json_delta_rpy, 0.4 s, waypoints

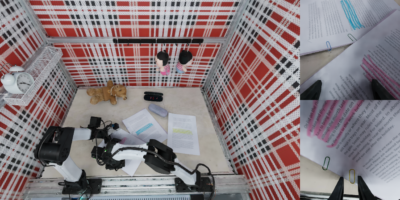R 104 127 18, 0 3 -100, 14 -99 -3, 24. L 298 151 16, 23 -73 -65, -95 -30 0, 80. Camera -112 -52 899, 63 -2 -78, -2 -100 1

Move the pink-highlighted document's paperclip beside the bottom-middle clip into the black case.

{"right": {"position": {"x": 3.4, "y": -2.2, "z": -7.0}, "rotation": {"roll": -0.7, "pitch": 0.2, "yaw": 0.4}, "grip": 0.27}, "left": {"position": {"x": -2.8, "y": 5.5, "z": -10.7}, "rotation": {"roll": 2.5, "pitch": 0.9, "yaw": 0.4}}}
